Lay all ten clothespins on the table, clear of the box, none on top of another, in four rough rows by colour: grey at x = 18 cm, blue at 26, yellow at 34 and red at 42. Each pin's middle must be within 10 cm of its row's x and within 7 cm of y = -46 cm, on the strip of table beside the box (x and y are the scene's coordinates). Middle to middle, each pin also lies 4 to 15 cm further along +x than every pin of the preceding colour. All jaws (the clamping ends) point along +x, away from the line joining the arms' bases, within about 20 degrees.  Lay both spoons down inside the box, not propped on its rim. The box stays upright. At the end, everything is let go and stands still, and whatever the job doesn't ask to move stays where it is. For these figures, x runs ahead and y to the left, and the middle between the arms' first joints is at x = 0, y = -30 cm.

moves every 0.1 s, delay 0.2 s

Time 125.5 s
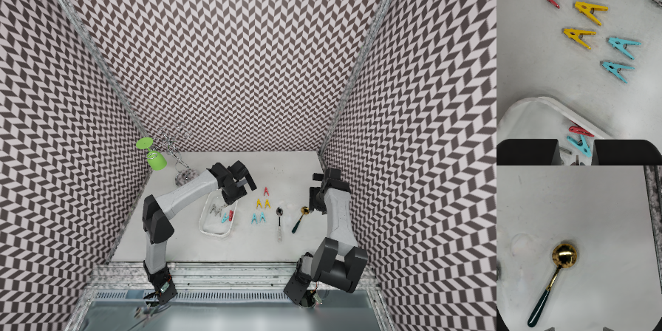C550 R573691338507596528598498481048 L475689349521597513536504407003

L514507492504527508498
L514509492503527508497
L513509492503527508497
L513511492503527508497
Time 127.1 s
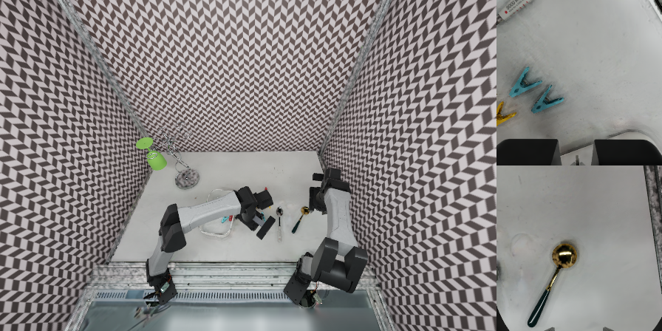C550 R573691338507596528598498481048 L489697336504600506434507425003

L505523487497529510498
L505524487497529510497
L505526487496529511498
L506527486496529511498
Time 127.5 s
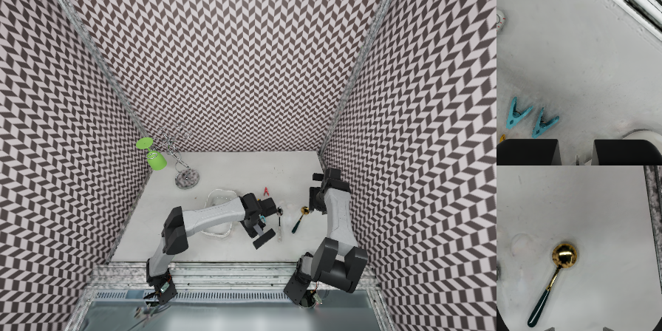C550 R573691338507596528598498481048 L493700332500600505416502446003

L506527486496529510498
L508527486496529509498
L509527487496529509498
L507531486495529509498
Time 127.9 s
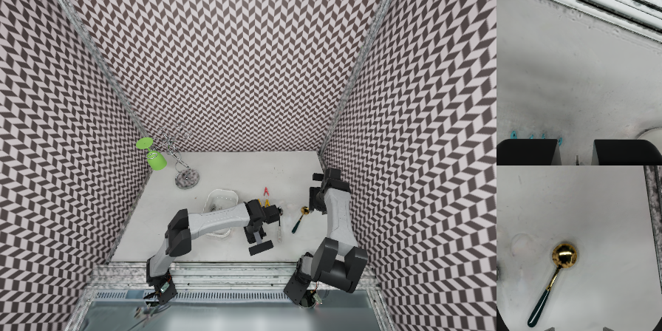C550 R573691338507596528598498481048 L497704329495600503404496471003

L507531487495527509498
L503525489496521507498
L502525490496518506498
L501524492496516506498
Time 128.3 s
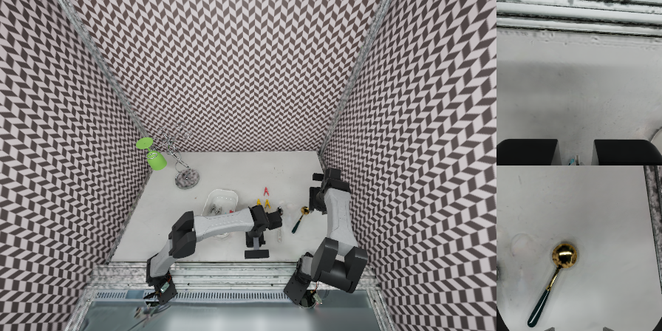C550 R573691338507596528598498481048 L500709326490599502401490497003

L501525492497514505498
L501526492497513505498
L499523492497510505498
L498523492497508505498
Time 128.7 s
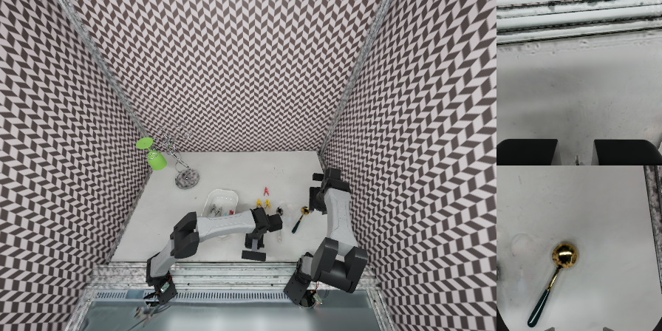C550 R573691338507596528598498481048 L501713325488599502401488511003

L497523493498506504498
L497524494498505503498
L496521494498503503498
L496517494499502502498
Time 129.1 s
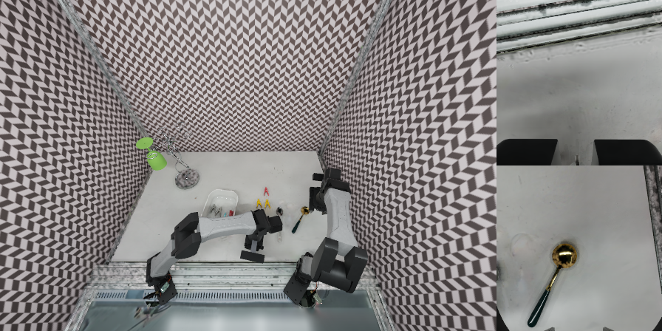C550 R573691338507596528598498481048 L502715325488599502402488517003

L496514494
L495512494499501503498
L497509495
L498508495
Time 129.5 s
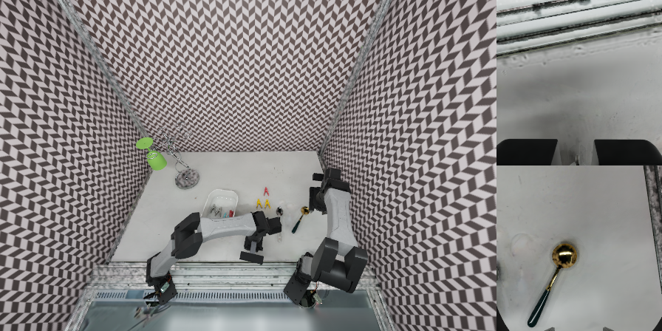C550 R573691338507596528598498481048 L501718324488599502402487518003

L497508496
L497508497
L498506499
L499504500
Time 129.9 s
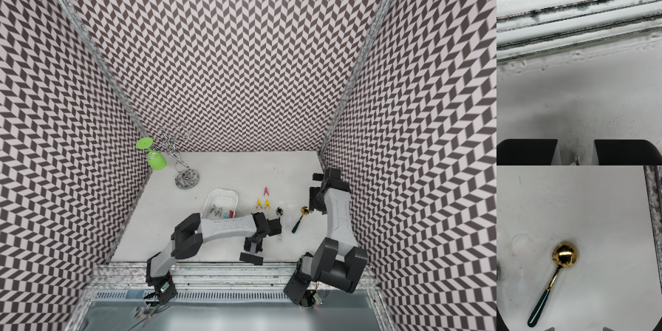C550 R573691338507596528598498481048 L501719323487599501403487519003

L500503500
hold
hold
hold
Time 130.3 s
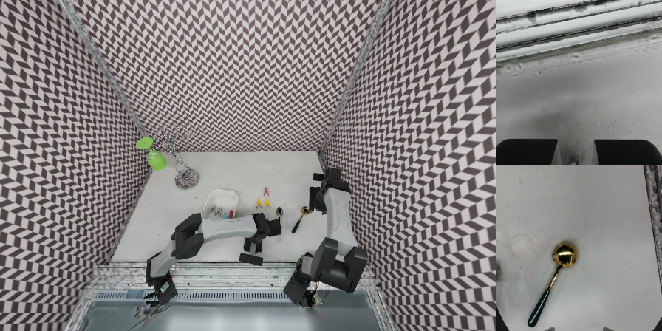C550 R573691338507596528598498481048 L501720323486599501403486519003

L500501500500500500514
L500501500499500500511
L500501500499500500509
L500499500500500500495
L500497500
L500497500
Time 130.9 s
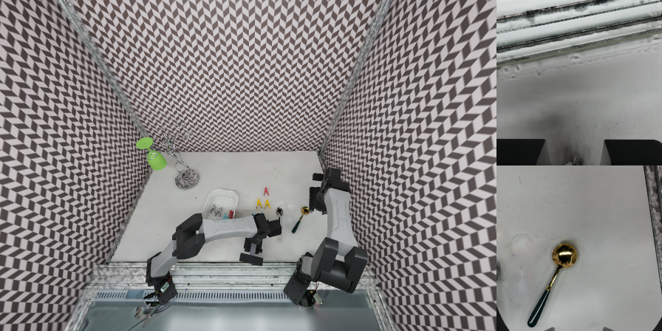C550 R573691338507596528598498481048 L501721323485599501403485519011

L500497500
L503483501501500496500
L506468502502500492500
L508460502502500490500
L507457502502500490500
L506459502502500490500
L502456503504493493500
L498452503505485495500
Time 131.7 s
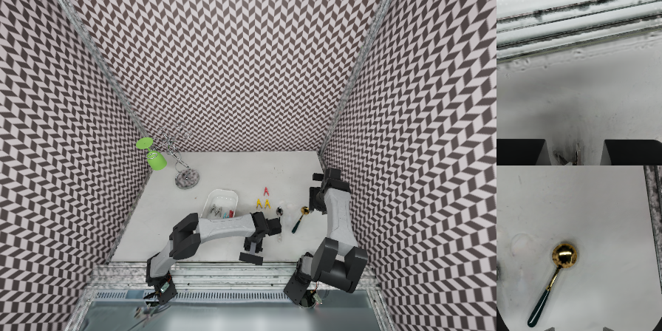C550 R573691338507596528598498481048 L502716323489599502402489519011

L497446504506478493500
L499442505508474490500
L491443505508472490537
L487442506509470489537
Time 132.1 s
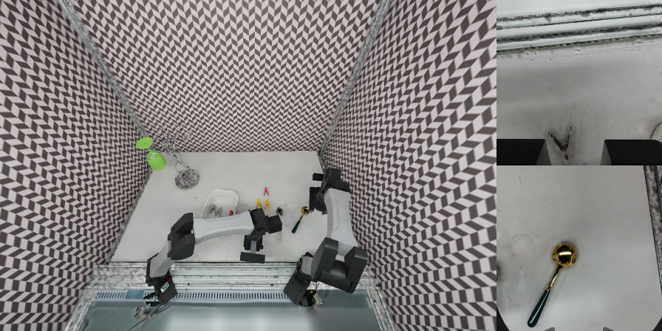C550 R573691338507596528598498481048 L499708323488599502401488506011

L481446507509470490522
L477451507509469490500
L471460508508469491500
L465468507508468493500
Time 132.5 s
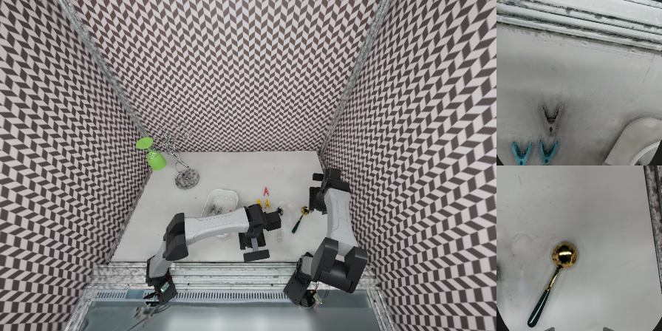C550 R573691338507596528598498481048 L494697323490599505403491479049

L460478507507468495500
L460485508506467496500
L463488508506467496500
L465487508507468495500
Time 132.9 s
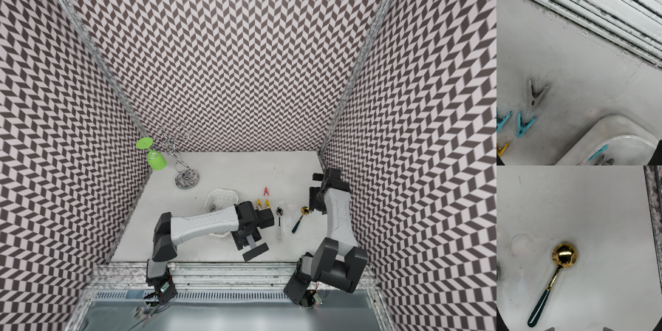C550 R573691338507596528598498481048 L484692323491599508412496453049

L467486506507469495500
L467486505507469494500
L469486505508469494500
L469487505508469494500
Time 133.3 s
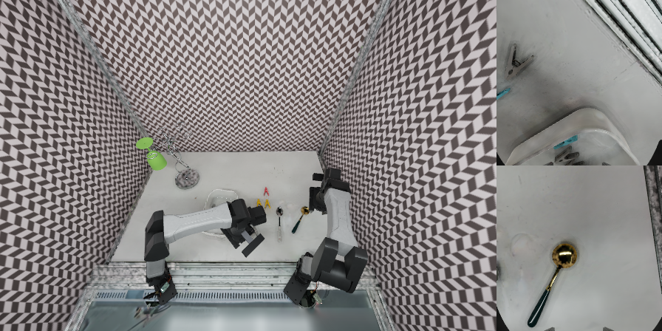C550 R573691338507596528598498481048 L474692324488599509429498429049

L470488504508469494500
L469489504508469493500
L470489504508469493500
L470489504508470493500
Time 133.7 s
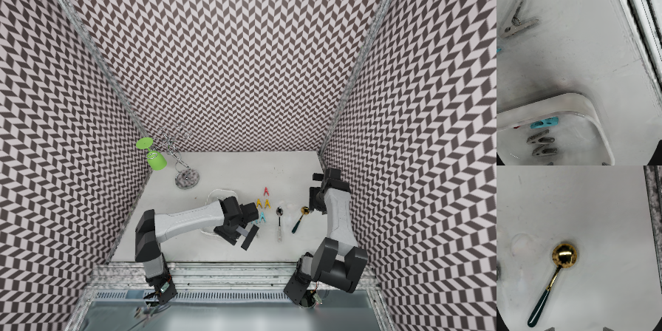C550 R573691338507596528598498481048 L465691324487599510452503412049

R485499501499501499482 L471489503509470493500
R470498503499502498483 L471490503509470493500
R472498502500502498495 L480490503507478494500
R471497501501505499506 L482490503507480495500
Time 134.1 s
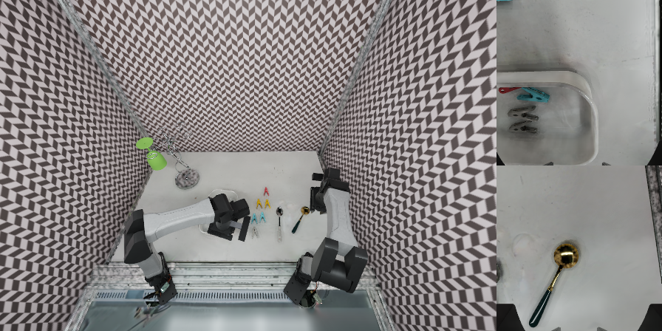C550 R571691339507596528598498482030 L456691324488598512478509403049

R468496500501507499500 L483492503506482495500
R459496500501506499500 L480492503507480495500
R472497500501506500500 L485491504506485495500
R473498501501507499500 L486491503506485495500
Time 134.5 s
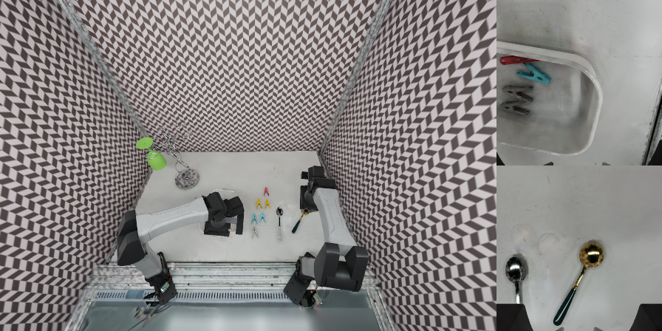C550 R560691340507596528598498483030 L450691324487598514497513401049

R469500502500508499500 L484492503506484495500
R459501504499507499500 L480493503507481495500
R472501505500507500500 L485492503506485496500
R472498508502508500500 L486492503506485495500
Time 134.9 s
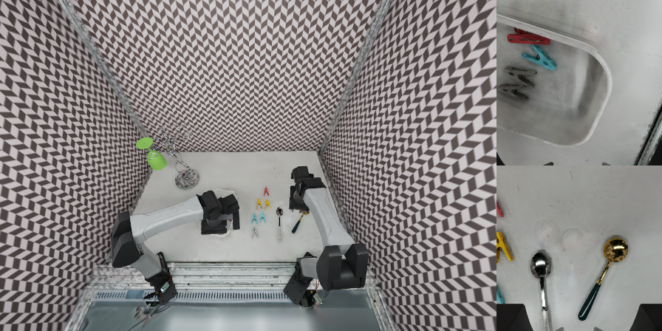C550 R548691340507596527598498481030 L446691324487598515511516402049

R468494509503507500500 L484493503506484495500
R458493509503506500500 L480493503507481495500
R470495507503506500500 L485492503506485496500
R470496507503507500500 L486492502506485496500
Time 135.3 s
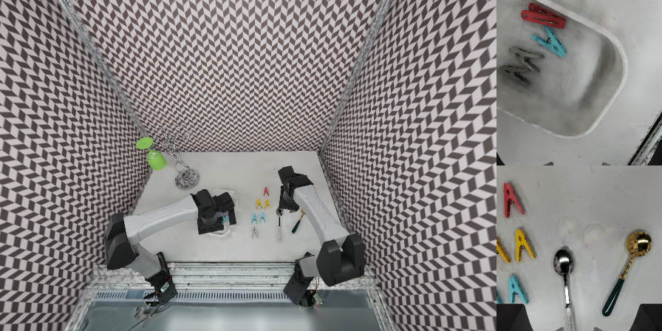C550 R538691341508596526597498478030 L442691324487598515525518405049

R466496508503508500500 L484493502507484496500
R457496509504507500500 L480494502507481495500
R469496507503506500500 L485493503507485495500
R470497507503507500500 L485493503506485496500
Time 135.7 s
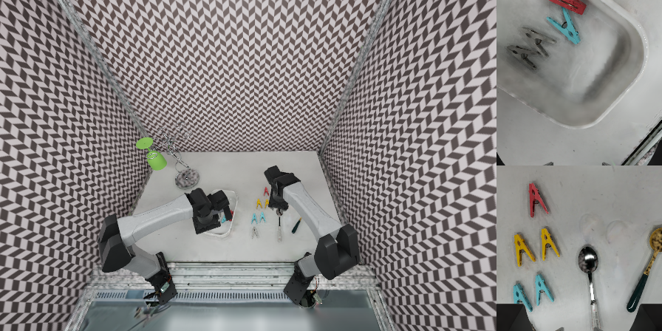C550 R526691342508596527597499474030 L438691323486598516538520410049

R466498507503507500500 L484494502506484496500
R456499508504506501500 L481495502507482495500
R468500505503506501500 L485494502507486496500
R469501506503507501500 L485494502507485496500
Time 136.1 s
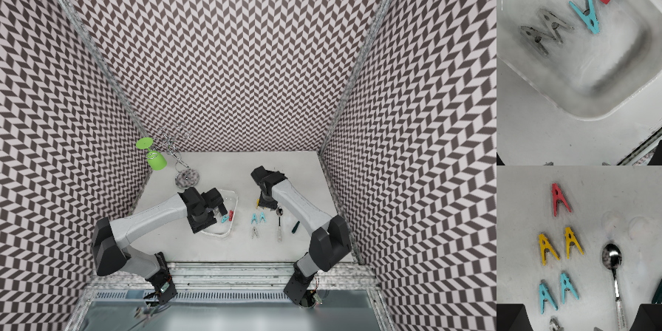C550 R515691343509596528596500471030 L433690323486598517551522417049

R465501507504507501500 L484495502506484496500
R455503507504506501500 L480495502507481496500
R468502505503505501500 L485494502506486496500
R469503506503505501500 L485494502507485496500
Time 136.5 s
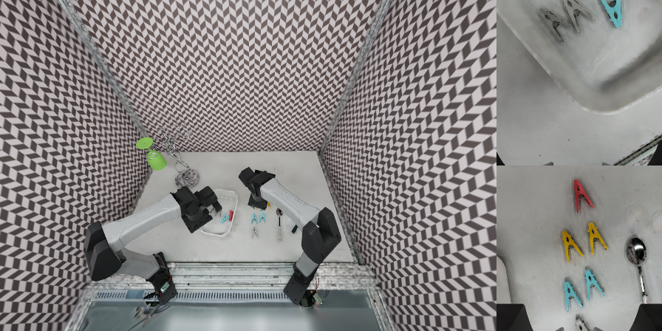C550 R504692344508595530594502467030 L429690323486597519562523425049

R465503507503505501500 L483495502507483496500
R458504506503505501500 L480495501507482496500
R456506504503505501500 L478494502507480495500
R456507505503505501500 L477494502508479495500
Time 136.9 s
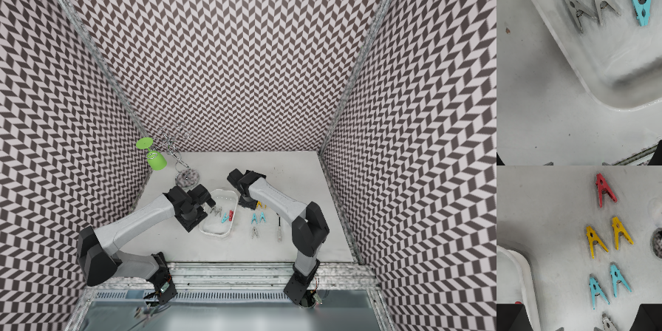C550 R494693346508595531593504464030 L425690323486597520573524436049

R462505505503505501500 L480494501507481496500
R462506504503505501500 L479494500507481496500
R460506504503505501500 L476494500508478495500
R467505504503504501500 L480495500507482496500
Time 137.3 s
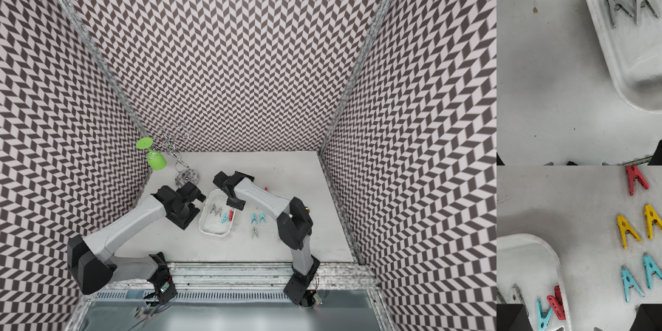C550 R481696347508595532592505461030 L419690323486597521585523452049

R466506503502503501500 L482494499507481494500
R465506503502504500500 L481494498506479492500
R459507505503503501500 L476493498506476492500
R460510502503503501500 L475492498507475492500
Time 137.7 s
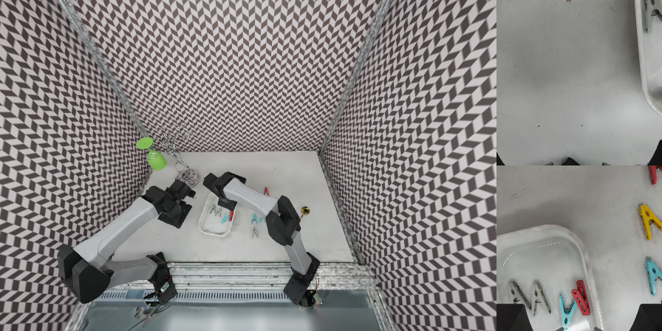C550 R470697348508594532591507459030 L412689323485596523593522471049

R467513502501503501500 L474489499508475492500
R473515504 L473487500509475492500
R483519503499502500500 L472483501510477492500
R490523501 L471480503511478493500
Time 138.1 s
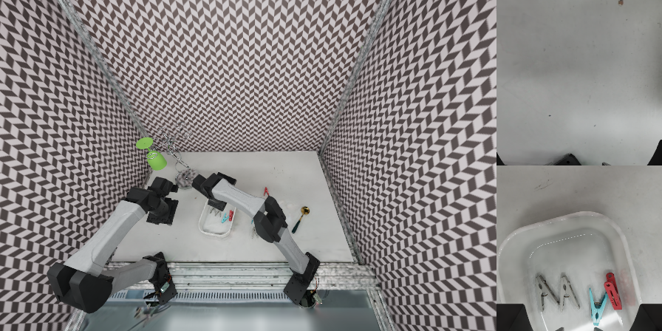C550 R459700349507594533590509457030 L403687323484596525599517499049

R491513500500500502500 L471478504511479493500
R491507500501500503500 L472477505511481494500
R496506497 L482480504510488496500
R497505496 L485482504509491497500
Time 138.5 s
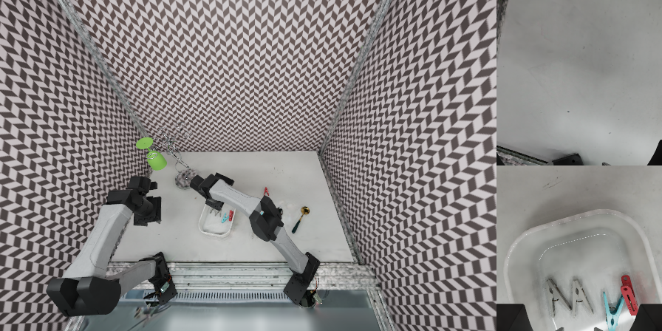C550 R455703351505594535589511456030 L392684323482595525596510527049

R498505496 L485483504509492497500
R498505496 L484482504509492498500
R498505496 L487486505507494498500
R498505496 L489489505505495498500
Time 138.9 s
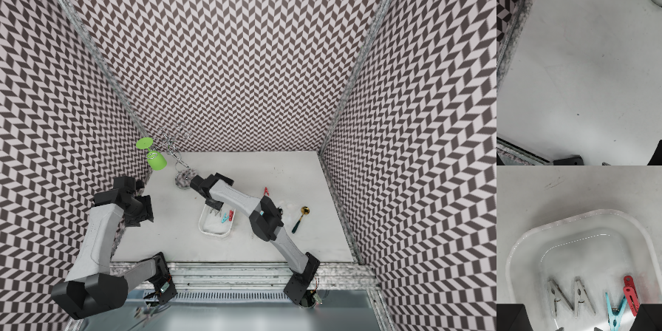C550 R455703352505594535589512456030 L386682323482595526591506540049

R498505496 L490491505504496498500
R498504496 L490492506503496498500
R498503497 L493491506504497499500
R498502497 L493492505504497499500
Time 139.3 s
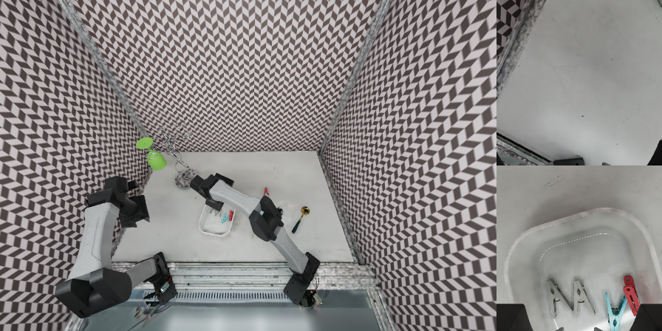C550 R455704351505594534589512455030 L383682322484595525589503546049

R499502498 L492493504504497498500
R500502499 L492493503503497499500
R501502500 L494492504504498500500
L496491505504499500500
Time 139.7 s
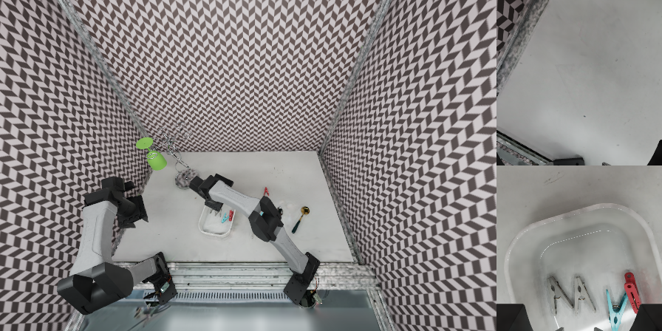C550 R454704351505594534589512456030 L381683322485596524587501549049

L497490505504500501500
L497490505504500501500
L497490505505500501500
L498492504504499501500
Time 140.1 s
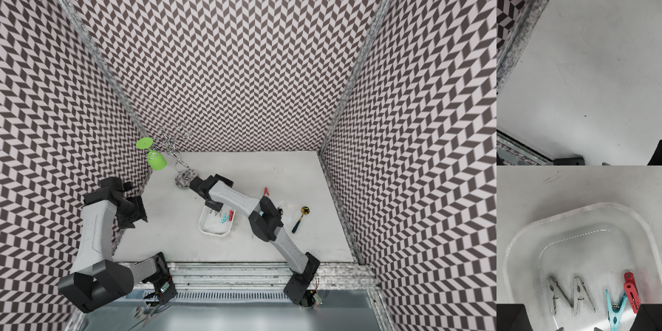C550 R455704350505594534589512456030 L381683322486596523587501550049

L499495502
L499496501
L499497500
L500498500
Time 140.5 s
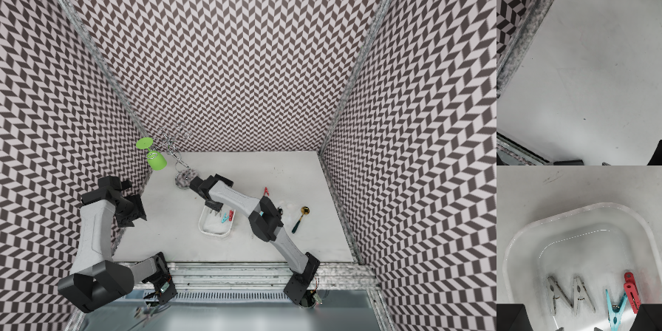C550 R455704350505594534589512456030 L380681323485596525587500550049

hold
hold
hold
hold
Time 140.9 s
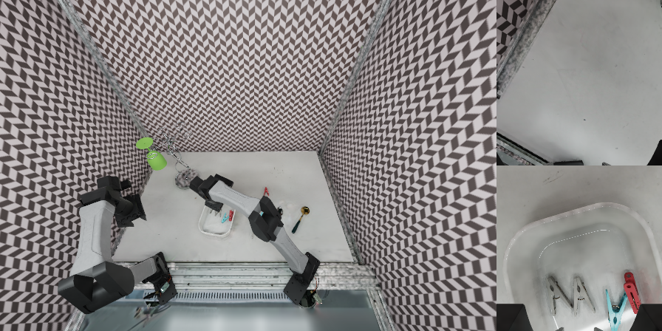C550 R455704350505594534589512456030 L380681323485595526586500550049

hold
R502508507499497500500
R504514513498495501500
R505514511497495500500
R510515512497495499500
R508514513498495499500
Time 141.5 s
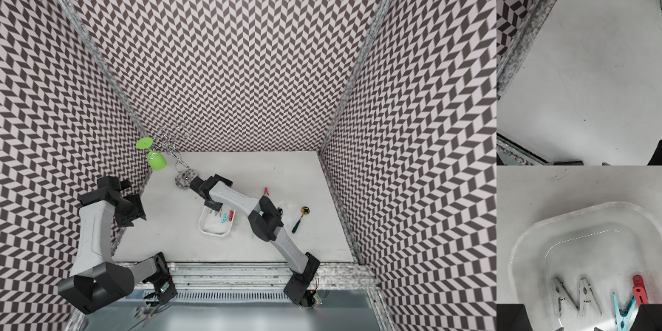C550 R453706352502594534590514458030 L380681323485595527586500550049

R507513510498494498500
R505512509499495498500
R505512508500495498500
R505512507500496498500
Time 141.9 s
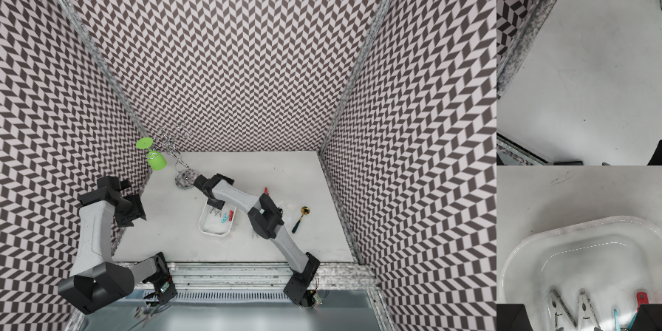C550 R454710355500594534591514461030 L380681323485595527586500550049

R506510506499497498500
R506510507500498498500
R505510507501498498500
R505510505501498498500
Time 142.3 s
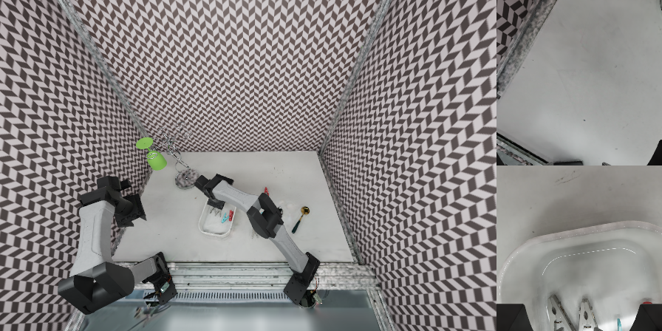C550 R454712357499594534593514465030 L380681323485595527586500551049

R505507505
R506505504
R505503505
R505503505
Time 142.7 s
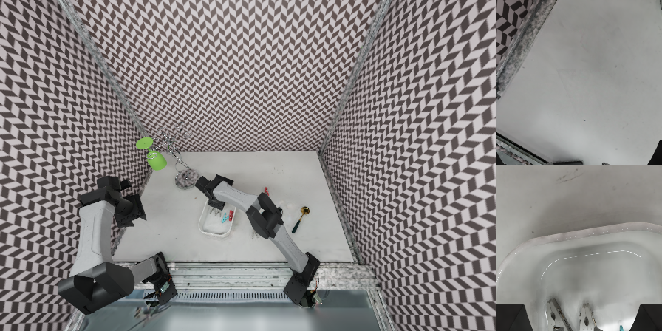C550 R454714357499594535593514466030 L380681323485595527586500551049

R505503505
R505503505
R505502505
R504502504
R502500503
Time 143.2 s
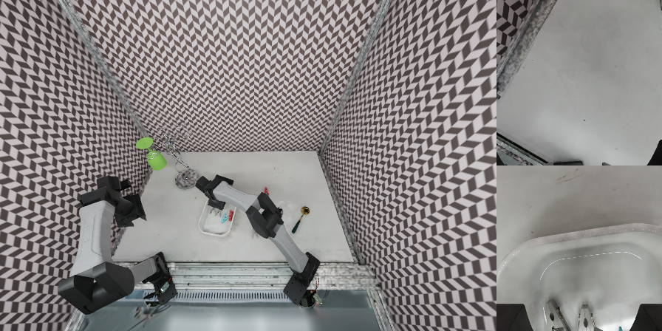C550 R455715357499594535593513467030 L380681323485595527586500551049

hold
hold
hold
hold
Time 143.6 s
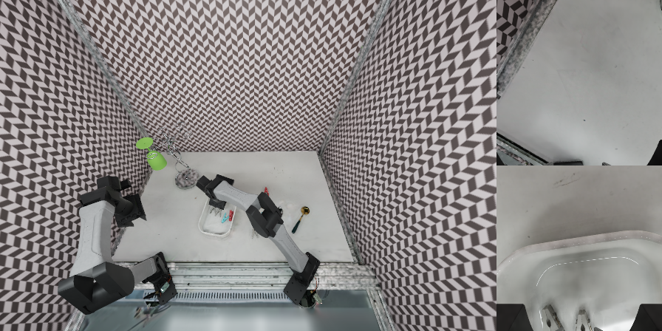C550 R456715358500594535594512467030 L380681323485595527586500551049

hold
R499502500499500499500
R499505500
R499506500
R498504501
R498503501500500500500
R498503501
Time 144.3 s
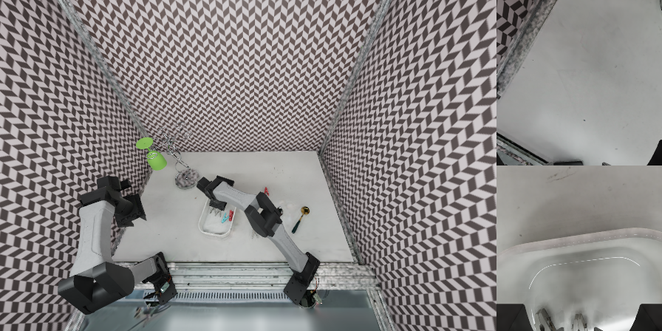C550 R456718358502594534594510467030 L380681323485595527586500551049

R499504500
R499502500
R498499501
R498498501
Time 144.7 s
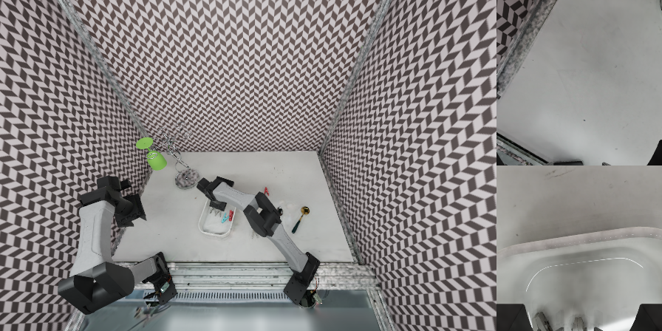C550 R456720358503594533594509467030 L380681323485595527586500551049

R498498501
R498498501
R498498501
R498498501
R498498500
R498498500
R499499500
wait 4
R500499500499500500471
R500499499499500500471
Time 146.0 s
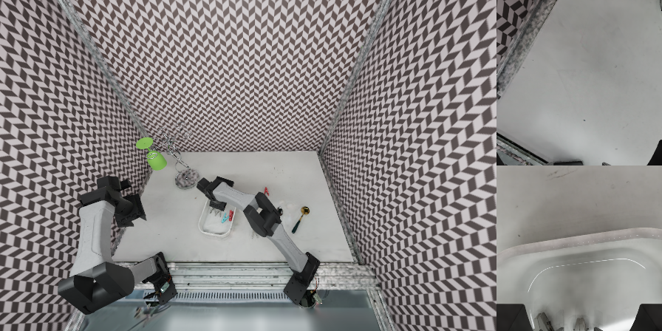C550 R456720358502594534594510467030 L380681323485595527586500551049

R499499500500500500486
R500499500500500500488
R500499500500500500488
R500499500500500500488
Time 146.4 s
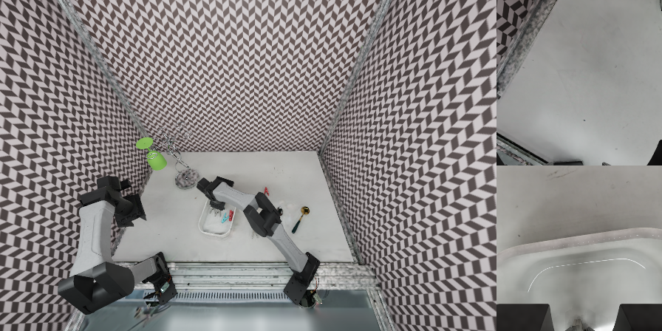C550 R456720358502594534594510467013 L380681323485595527586500551049

R499482500501500502490
R499466501503500505490
R497452502505500508490
R496438503508500510490
R496434502508500511490
R497438502508500511490
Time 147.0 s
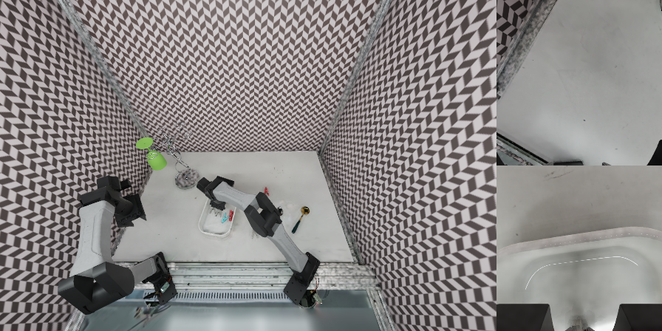C550 R457717357502594533594509467013 L380681323485595527586500551049

R497453502506500509490
R498465501504500506490
R499475500503500504490
R498478501503500504490
